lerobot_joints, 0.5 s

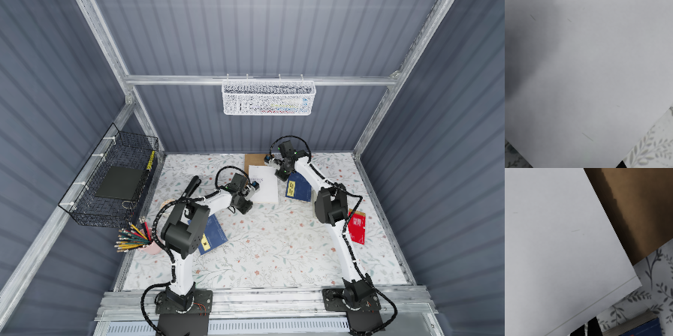R joints 20 150 139 -56 -4 -38, 556 -93 47, 33 20 -92, 82 -54 18, 0. L joints -26 115 72 -22 13 17, 387 73 28, 27 -38 -89, -73 -68 6, 28. Camera -98 55 913, 63 -1 -78, -1 -100 0
{"right_j1.pos": 19.6, "right_j2.pos": 149.9, "right_j3.pos": 139.0, "right_j4.pos": -56.3, "right_j5.pos": -3.8, "right_j6.pos": -38.0, "right_grip.pos": 0, "left_j1.pos": -26.4, "left_j2.pos": 114.6, "left_j3.pos": 71.5, "left_j4.pos": -22.2, "left_j5.pos": 13.3, "left_j6.pos": 17.0, "left_grip.pos": 30}

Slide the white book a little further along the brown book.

{"right_j1.pos": 19.6, "right_j2.pos": 151.5, "right_j3.pos": 142.9, "right_j4.pos": -59.4, "right_j5.pos": -4.1, "right_j6.pos": -37.9, "right_grip.pos": 0, "left_j1.pos": -28.2, "left_j2.pos": 112.1, "left_j3.pos": 70.7, "left_j4.pos": -19.2, "left_j5.pos": 8.6, "left_j6.pos": 12.9, "left_grip.pos": 30}
